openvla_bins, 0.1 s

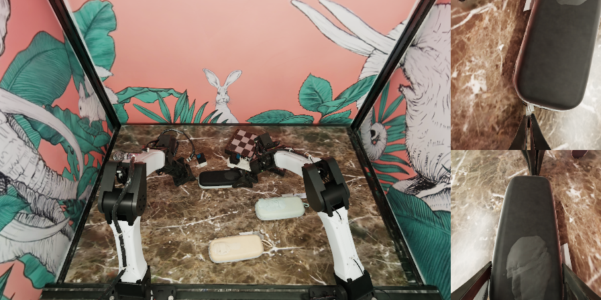R 35 112 1027, -79 43 44, -7 -77 63, 76. L -132 115 1024, 50 39 77, 34 73 -59, 4. Camera 895, 0 -63 -78

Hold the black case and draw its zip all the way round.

128 128 128 128 128 128 172 129 133 124 128 116 113 0
